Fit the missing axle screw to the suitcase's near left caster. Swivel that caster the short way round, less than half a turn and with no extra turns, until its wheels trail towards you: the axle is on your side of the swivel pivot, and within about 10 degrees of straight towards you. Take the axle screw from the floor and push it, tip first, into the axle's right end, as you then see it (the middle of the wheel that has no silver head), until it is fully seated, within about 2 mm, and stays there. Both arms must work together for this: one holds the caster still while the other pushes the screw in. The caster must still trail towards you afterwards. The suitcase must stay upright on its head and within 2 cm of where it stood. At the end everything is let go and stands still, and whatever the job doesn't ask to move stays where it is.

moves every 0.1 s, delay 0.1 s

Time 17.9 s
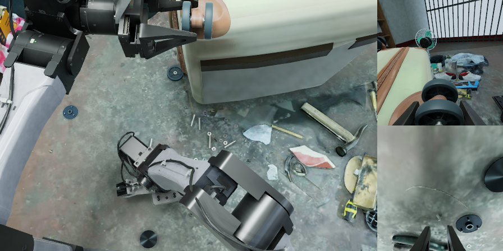C570 R487725286501600502488498599023 L504600324600502495494511401052

R507494500497567501500
R508495499496567501500
R506494499496567502500
R506494499496567502500
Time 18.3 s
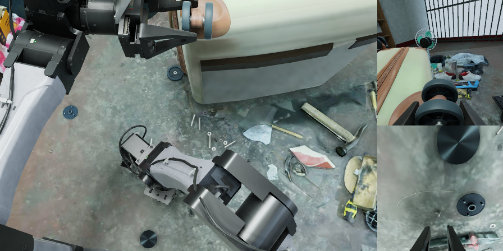C570 R488723287501600502548497588023 L504600324600502495494511401052

R506494498496567502500
R506495497495567501500
R507496496495567501500
R507496496494567501500
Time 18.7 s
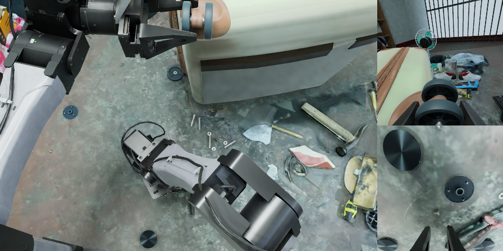C570 R489722288500600502590499543023 L504600324600502495494511401052

R507496497495567501500
R508496497494567501500
R509496497494567500500
R510496496494567500500
